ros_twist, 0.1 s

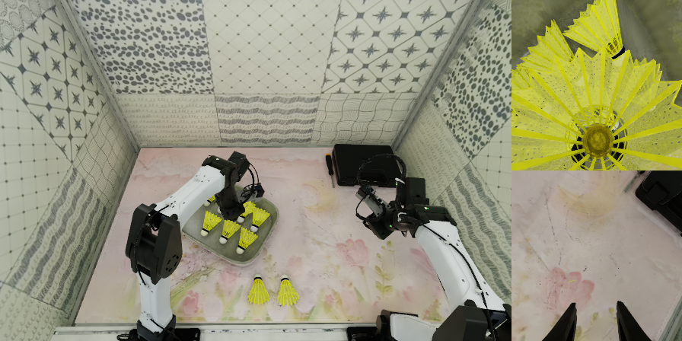R 297 -305 147, 47 15 -87, 56 -82 16, 37. L 341 123 107, 2 -6 -100, -90 -43 1, 24. Camera -104 49 878, 64 0 -77, -1 -100 0

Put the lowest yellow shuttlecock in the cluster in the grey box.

right_twist: {linear: {x: 0.000, y: 0.000, z: 0.000}, angular: {x: 0.00, y: 0.00, z: 0.00}}
right_gripper: {position: 0.037}
left_twist: {linear: {x: 0.028, y: 0.109, z: 0.006}, angular: {x: 0.11, y: 0.08, z: 0.38}}
left_gripper: {position: 0.017}
